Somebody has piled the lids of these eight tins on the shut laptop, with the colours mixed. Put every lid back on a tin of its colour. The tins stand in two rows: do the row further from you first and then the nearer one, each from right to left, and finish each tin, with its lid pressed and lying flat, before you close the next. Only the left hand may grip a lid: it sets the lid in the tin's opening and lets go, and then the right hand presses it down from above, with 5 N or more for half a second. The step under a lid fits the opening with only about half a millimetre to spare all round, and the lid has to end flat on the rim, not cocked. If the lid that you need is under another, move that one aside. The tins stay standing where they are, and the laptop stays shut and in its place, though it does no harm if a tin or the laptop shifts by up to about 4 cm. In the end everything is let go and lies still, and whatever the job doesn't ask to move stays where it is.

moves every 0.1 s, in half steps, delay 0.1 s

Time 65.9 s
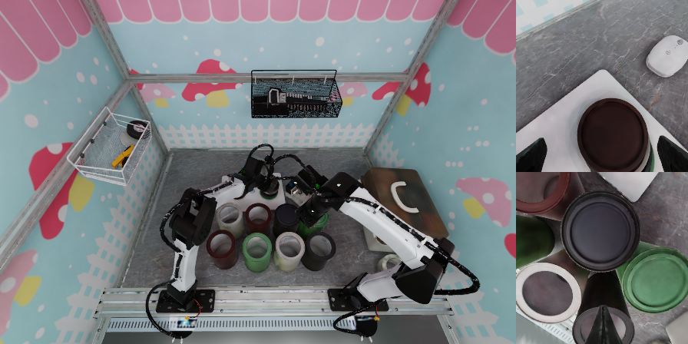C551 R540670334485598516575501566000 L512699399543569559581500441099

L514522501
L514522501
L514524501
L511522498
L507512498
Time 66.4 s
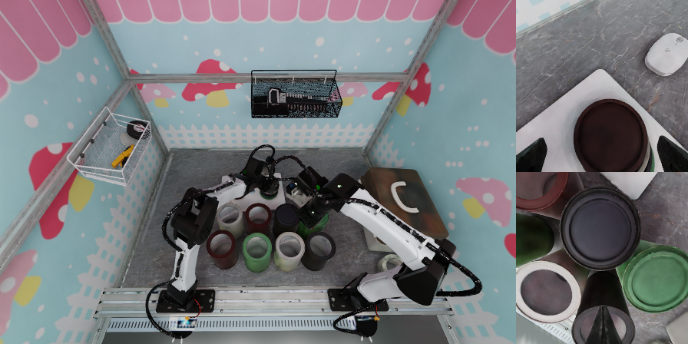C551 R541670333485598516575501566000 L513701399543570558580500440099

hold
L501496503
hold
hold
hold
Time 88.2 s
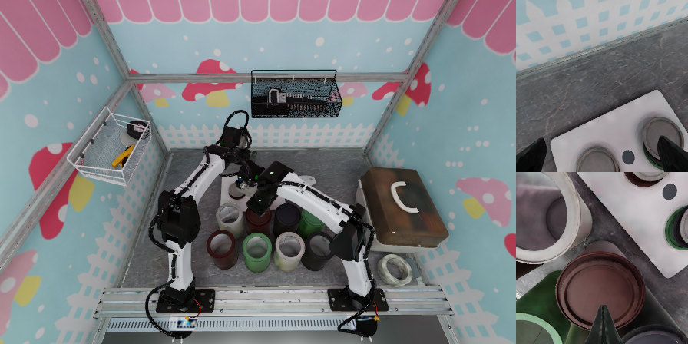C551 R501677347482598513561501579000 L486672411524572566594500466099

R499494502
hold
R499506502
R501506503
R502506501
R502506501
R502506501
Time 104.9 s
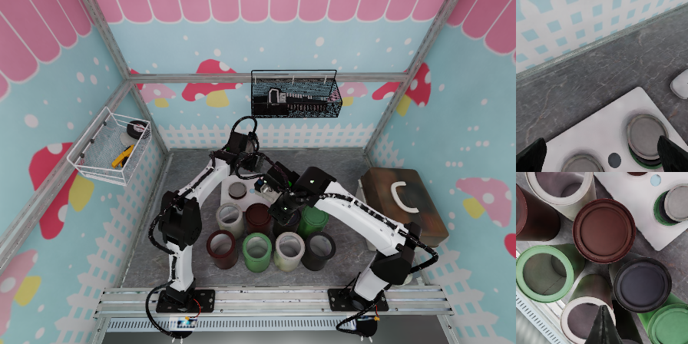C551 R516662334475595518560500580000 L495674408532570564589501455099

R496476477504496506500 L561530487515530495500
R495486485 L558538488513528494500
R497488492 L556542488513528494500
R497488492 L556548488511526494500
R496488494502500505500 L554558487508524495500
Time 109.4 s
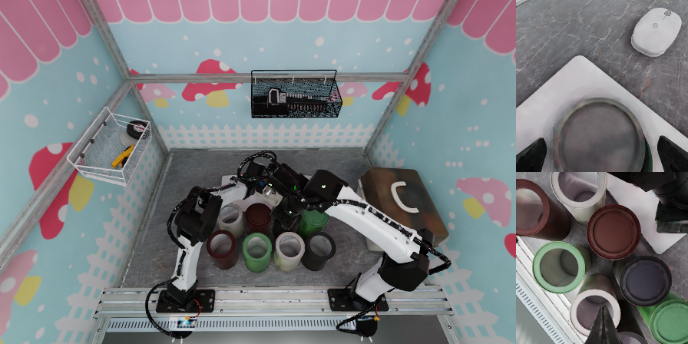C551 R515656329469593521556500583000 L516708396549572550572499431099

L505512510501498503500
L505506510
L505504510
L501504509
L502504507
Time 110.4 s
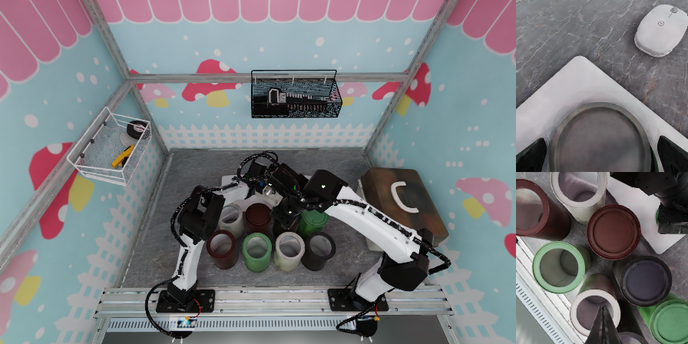C551 R515656329469593521556500583000 L517710397547572551573500431099

hold
R500500500500500500507 L500500500501500498495
L500500500501500498495
L500500500500500500494
L500500500500500500494
L500500500501500498494
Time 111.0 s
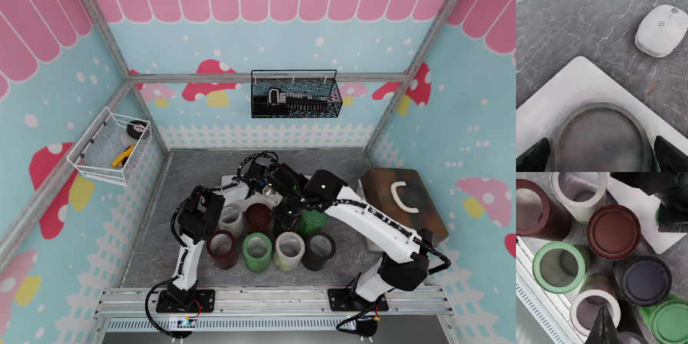C551 R515656329469593521556500583000 L517710398547572551573501431092

L500500500500500500494
L500500500500500500494
L500502500500500500494
L500502500500500500495
L500502500500500500507
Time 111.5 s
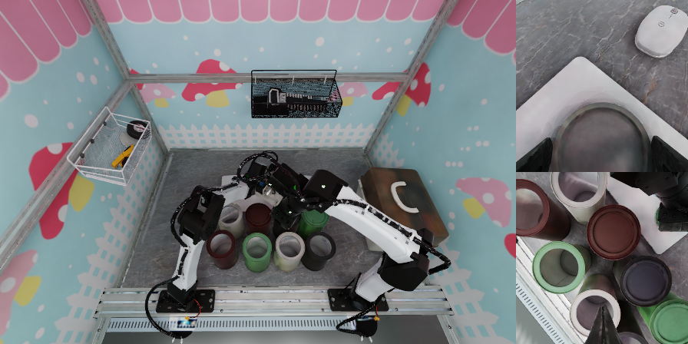C551 R515656329469593521556500583000 L517710398547572551573501431088

R500494496 L500492500
R501486492 L498482499
R502492479500496500500 L496458494
R503500465499492497500 L493436491
R504510463499490497500 L483414478498498499500
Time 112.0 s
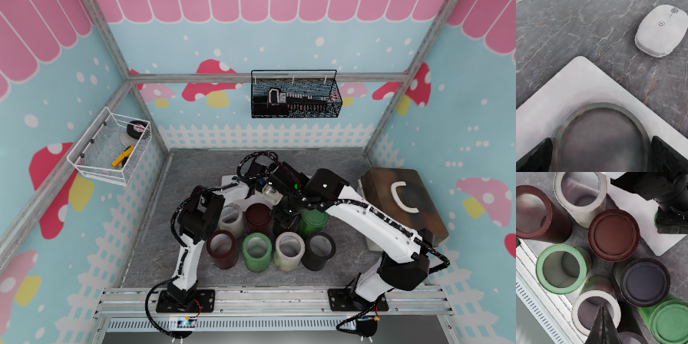C551 R514654329468592521556501583000 L517710397547572550573500431088

R509514467499492497500 L474392468500496500500
R512508479 L470374461503494499500
R510498487 L466376455503494499500
R506494490 L458392449500494500500
R506494490 L454414441495494502500
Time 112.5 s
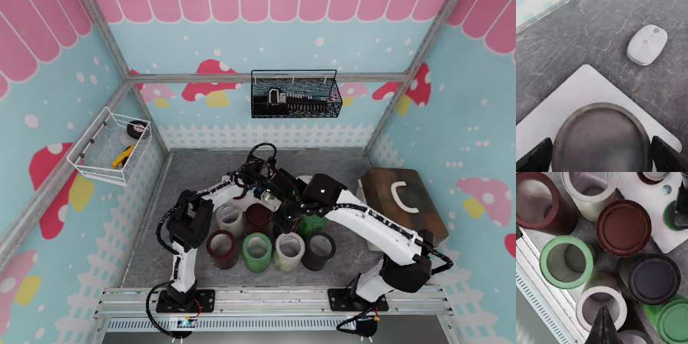C551 R515656325469593519553501585000 L513694393547572552574501433088

R506496490 L449430433492492505500
R506496490 L448436430492492505500
R505496491 L443440426492490505500
R504496495 L439442425493490506500
L437452420493490506500
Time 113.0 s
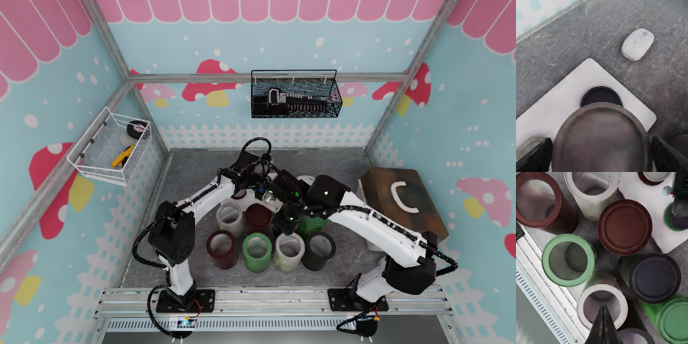C551 R515656324468593519553501585000 L506681384544574551576500435088

L436460417493490506500
L434470416492490505500
L434478416492490505500
L432484416493490506500
L433490414493490506500
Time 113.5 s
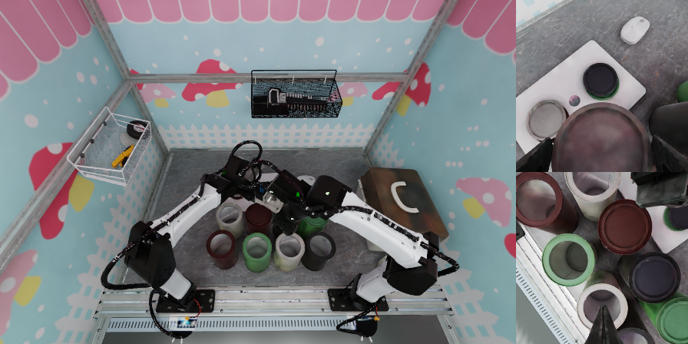C551 R516656324468593519553501585000 L497674370540576551579500438088

L432494416493488506500
L434498416493488506500
L434502416493488506500
L432504416493488506500
L434508421493490506500
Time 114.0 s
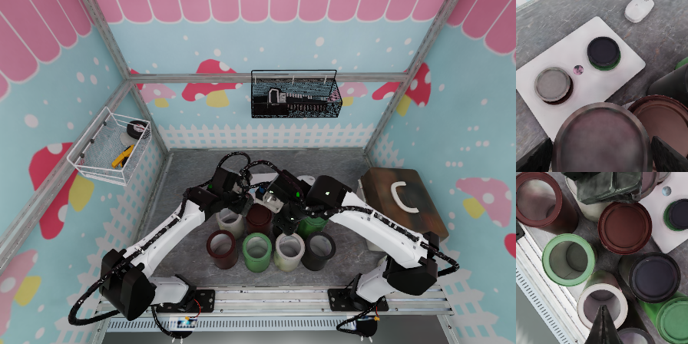C551 R516656324468593519553501585000 L486674356535578551582500443088

L440508427494490504500
L450510440494492504500
L456512448494492504500
L459512456494492504500
L462514460494492504500
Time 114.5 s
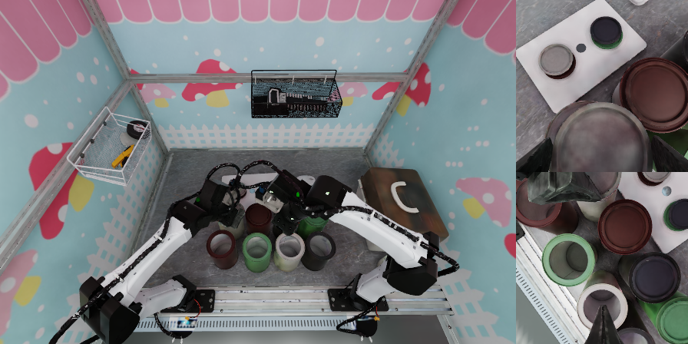C551 R515656324468593519553501585000 L479674345533580551584500445088

L464512465494492504500
L467510468496492505500
L472508474497494503500
L472508474497494503500
L473508475497494503500
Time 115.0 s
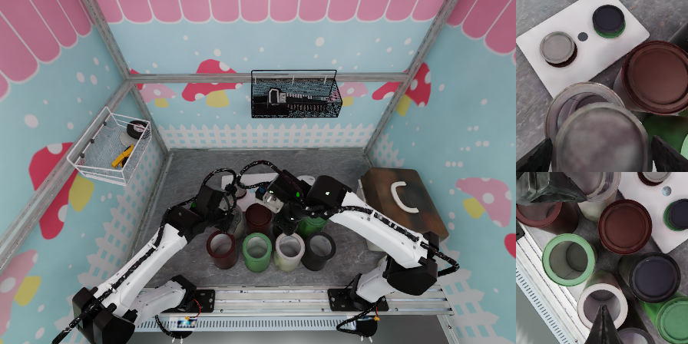C551 R515656324468593519553501585000 L476675341531581550585500447088

L472508474497494503500
L475506477497494503500
L477506482499494504500
L480506486
L482506486
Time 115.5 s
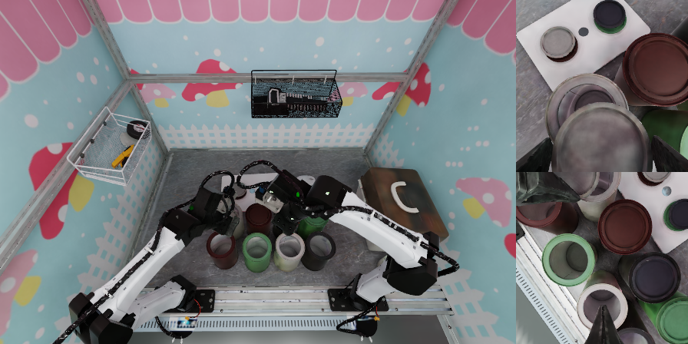C551 R515656324468593519553501585000 L474676339530581550585500448088

L484504487
L484504487
L487502489
L490504492
L494504498
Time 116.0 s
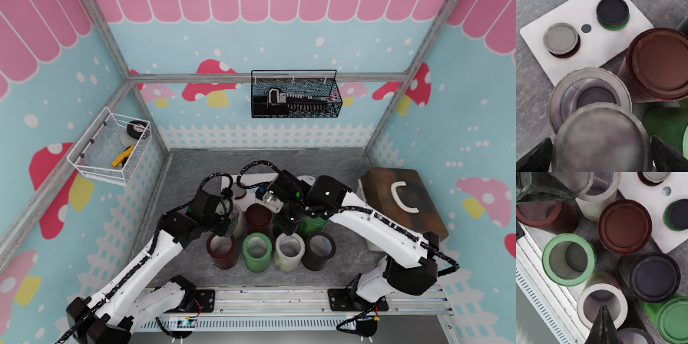C551 R516656324468593519553500585000 L472676338529582550586501449088

L496504499
L499500502
hold
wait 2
L503498510498500499509
L504498517
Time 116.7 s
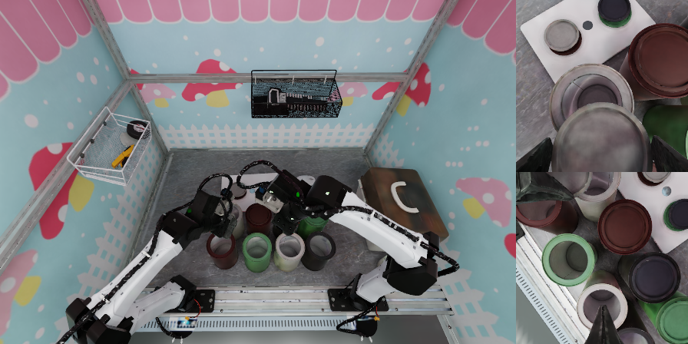C551 R516656324468593519553500585000 L472677337528582550587501450088

L508498529496498500500
L513492539497498501500
L514484536
L514482536503500499500
L515482534503500499500
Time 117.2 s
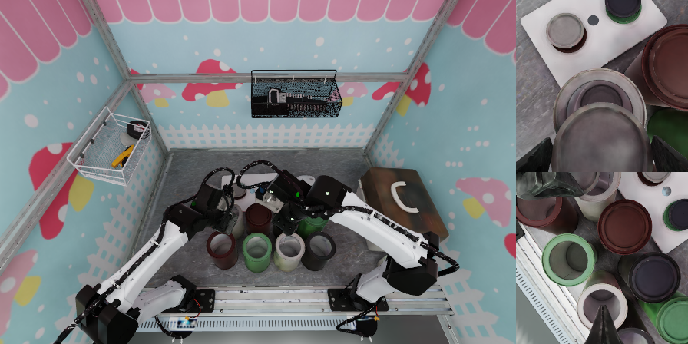C551 R516656324468593519553500585000 L471679341524585547588501453088

L515482538501498498500
L514484531
L514486525
L515488523501502496500
L515486523
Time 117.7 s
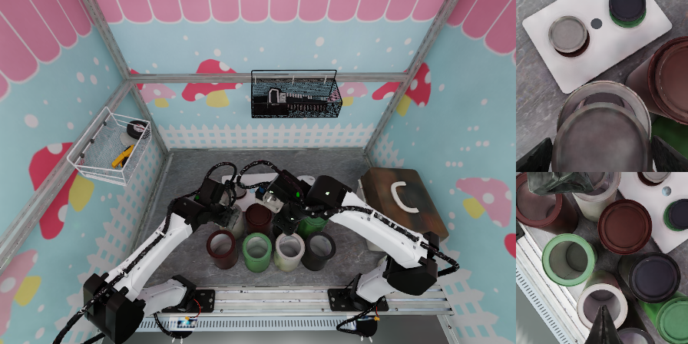C551 R516656324468593519553500585000 L472679345522586545589501454088

L515488521501502498500
L513492516
L512494513
L513498511501504498500
L513496511
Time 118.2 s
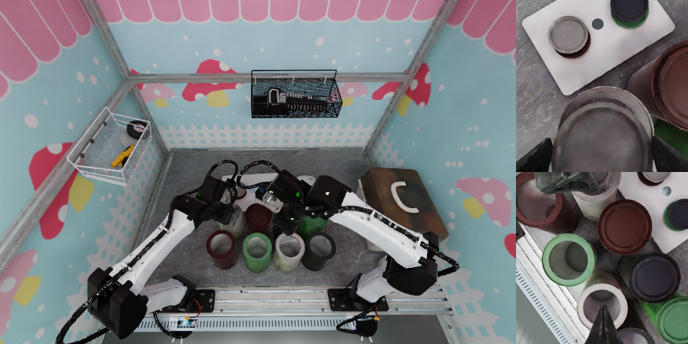C551 R516656324468593519553500585000 L472679347522587544589501454088

L511496511
L512492509
L512490509
L512490509
L512490509
L512490509
L510492508
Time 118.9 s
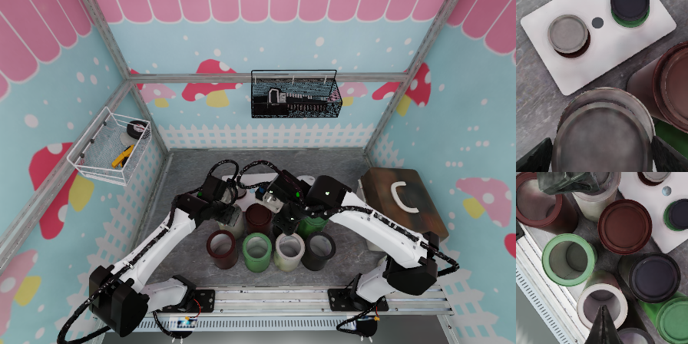C551 R515656324468593519553500585000 L473680347521587544589501454088

L507494505
L504498501
hold
hold
hold
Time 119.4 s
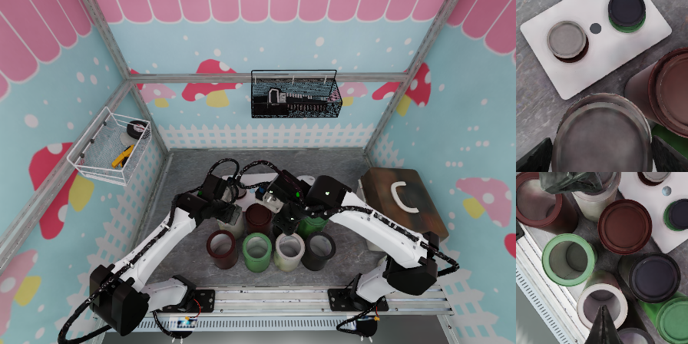C551 R515656324468593519553500585000 L474679348523587544588500453088

hold
L503502499
L505502498
L504504500497498501500
L502508501
L500510500497498503500
L501512498497498503500
L501514498494498504500
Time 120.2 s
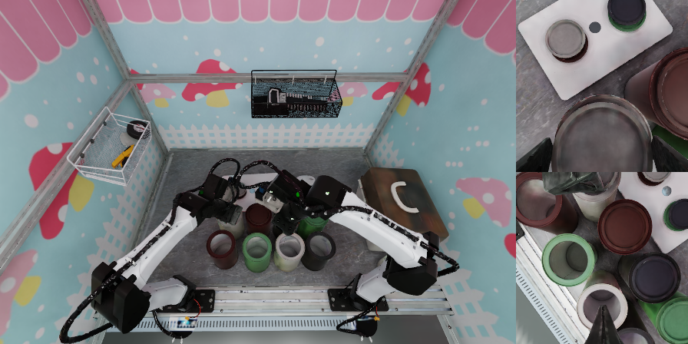C551 R515656324468593519553500585000 L474680349523587543588500453088

L501518498494498504500
L500516500494498504500
L500514500497498503500
L499514497495498502500
L498514495494498504500
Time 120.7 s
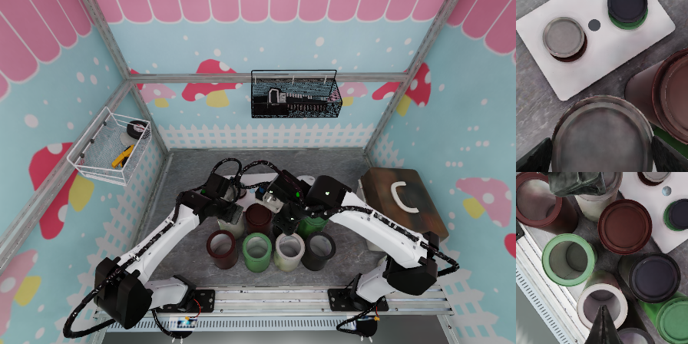C551 R515656324468593519553500585000 L475681349522588542588500453088

L497514492494498504500
L495512492494498504500
L495512492494498504500
L495514490494498504500
L495512490494498504500
L495512490495498502500
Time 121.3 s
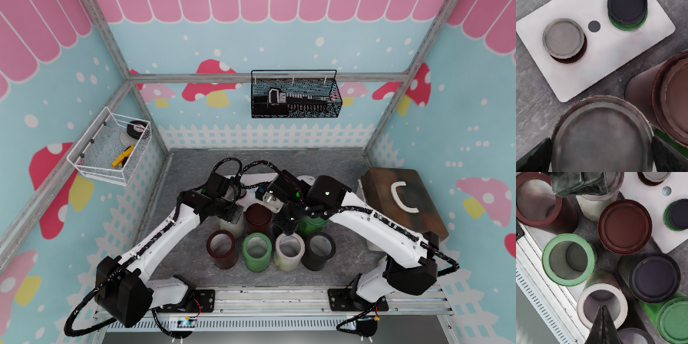C551 R515656324468593519553500585000 L475681350522588542588500453088

L495512492
L495512492
L497510492
L496510494
L498508495
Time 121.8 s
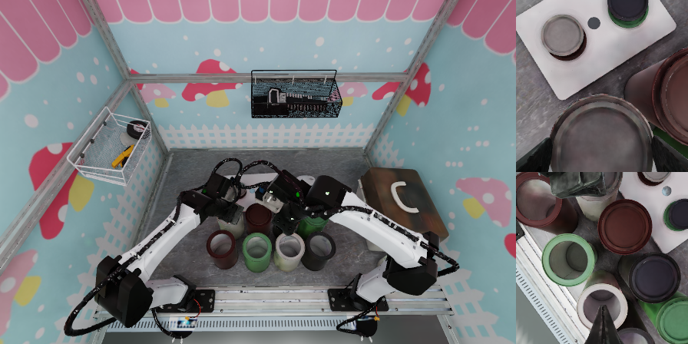C551 R515656324468593519553500585000 L475682349522589541589500454088

L497506497
L499504497
hold
hold
hold
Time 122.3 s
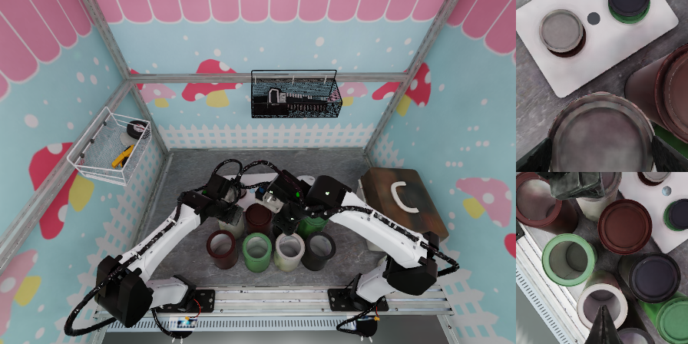C551 R515656324468593519553500585000 L474683348521589540589500454088

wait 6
L501496503
L502494505
L502494505
L503494508
L503494508
L503494508
L503494508
L503492508
L503492508
L502492505
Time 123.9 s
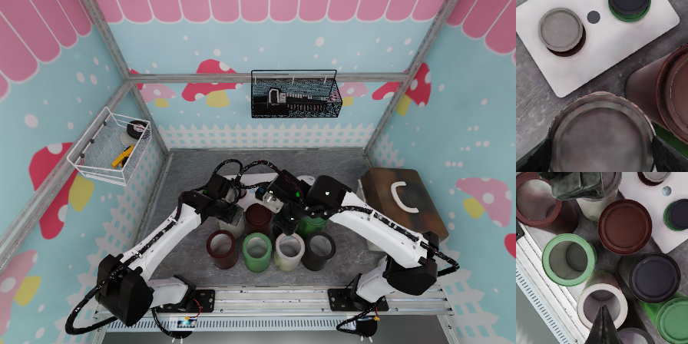C551 R515656324468593519553500585000 L475683349521590539589500454088

L502492505
L500492504
L500492504
L501494503
L501496503
L501496503
L501496503
L501496503
L501496503
L501496503
L502496501
L501496503
L501496503
L501496503
R500500500500500500490 L502496501503500499514
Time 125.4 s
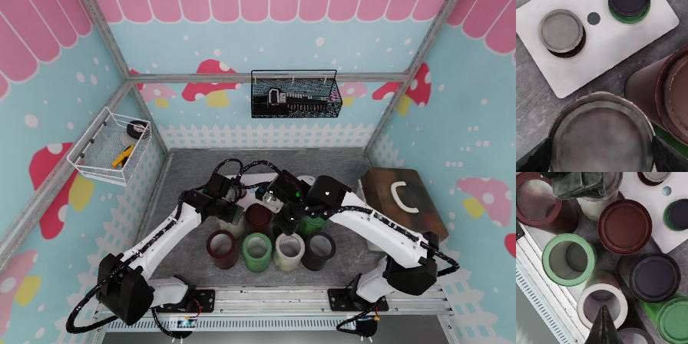C551 R515656324468593519553500585000 L475683349521590539589500454088

L502496501503500499512
L500496500503500499507
L499494497
L499478497507500498500
L499464497510500495500
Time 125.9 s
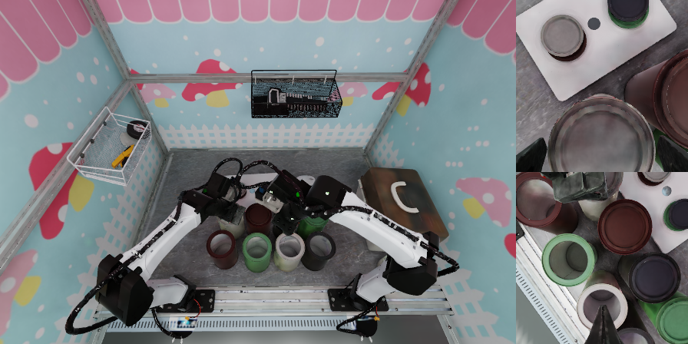C551 R515656324468593519553500585000 L475682350522588541589500454099

L499440497513500494500
L499424497514500492500
L494444510510498495500
L488474521504496500500
L477502538499492502500
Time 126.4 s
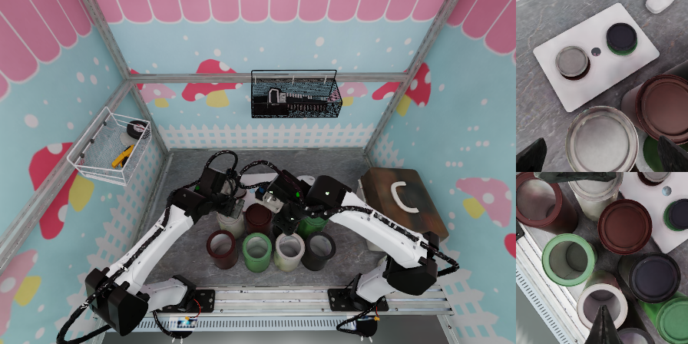C551 R515656324468593519553500585000 L476668352527581552589500454099

L468510556497488503500
R489502506 L464510570497486503500
R479504511 L467508575497486501500
R456508524501500503500 L468506576497488501500
R440508533503500508500 L467508575497488501500
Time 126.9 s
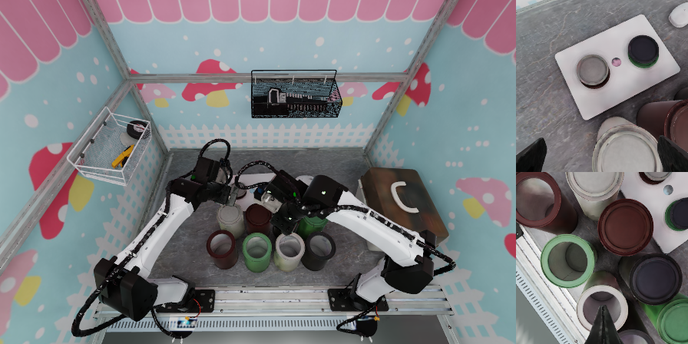C551 R514657325469593518553500585000 L469667363521581555593501463099

R426504540506500511500 L467510573497488501500
R421502542508500514500 L466512571496488500500
R418500545509500514500 L466512571496488500500
R418500545509500514500 L465510572496488499500
R418500545508500514500 L465510572496488499500
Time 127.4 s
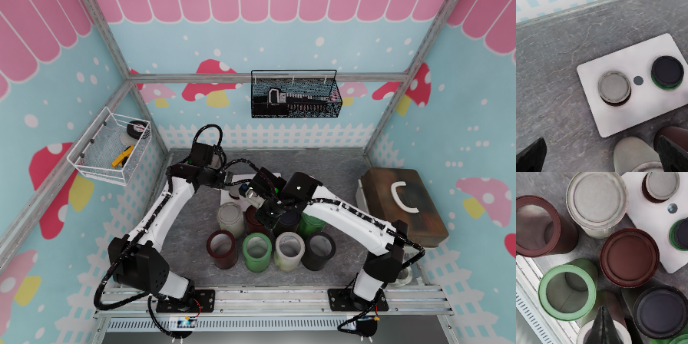C551 R502662332467593519552500585000 L462666377515581557596502473099

R418500545508500514500 L465510572496486499500
R420500546508500514500 L467508575496486499500
R421502544508500514500 L467510573496484499500
R421504542506500513500 L465514572496482499500
R422510541506500511500 L462518569496482499500
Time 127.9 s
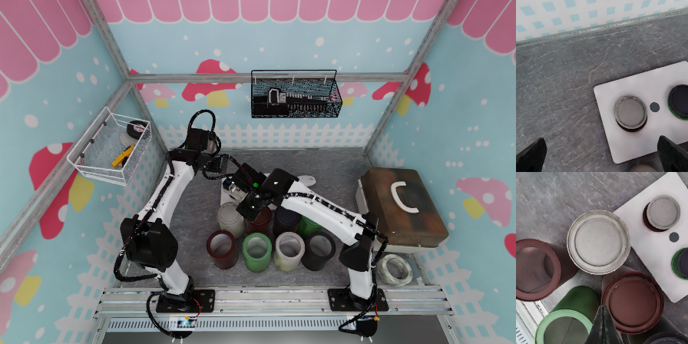C551 R487665340463590522552500586000 L457662393511578561598501481099

R427522538503500508500 L465536562496484499500
R435532535 L466552555496486500500
R446546528500500500500 L472566534491490501500
R456554524497500497500 L477566521487494501500
R467550517497500497500 L481552510489494502500
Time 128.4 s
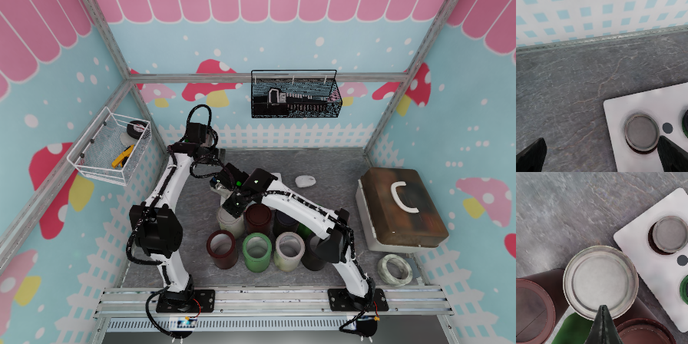C551 R475673347462590522551500586000 L452665403507578562599501488099

R479546511495500496500 L487544506489496500500
R489532506 L490538503491496501500
R490520505498500499500 L490538503491496501500
R492516505 L490538503491496501500
R492520505 L490538503491496501500
